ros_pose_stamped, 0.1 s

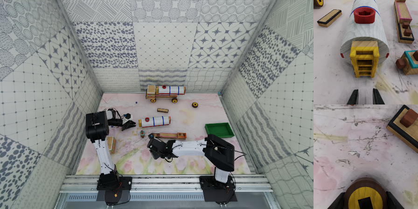R 194 60 21, 36 29 -88, 59 -81 -3, 51. L 388 229 29, 10 -90 -42, -99 -12 0, 19. Camera -112 59 894, 63 -1 -78, -1 -100 0
right_pose: {position: {x: 0.1943, y: 0.0605, z: 0.0213}, orientation: {x: -0.924, y: -0.296, z: -0.225, w: 0.086}}
right_gripper: {position: 0.0509}
left_pose: {position: {x: 0.3882, y: 0.2291, z: 0.0286}, orientation: {x: 0.631, y: -0.559, z: 0.401, w: 0.359}}
left_gripper: {position: 0.0194}

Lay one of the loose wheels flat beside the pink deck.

right_pose: {position: {x: 0.1997, y: 0.0585, z: 0.0253}, orientation: {x: -0.922, y: -0.294, z: -0.240, w: 0.079}}
right_gripper: {position: 0.0101}
left_pose: {position: {x: 0.3883, y: 0.2291, z: 0.0287}, orientation: {x: 0.632, y: -0.558, z: 0.400, w: 0.359}}
left_gripper: {position: 0.0190}
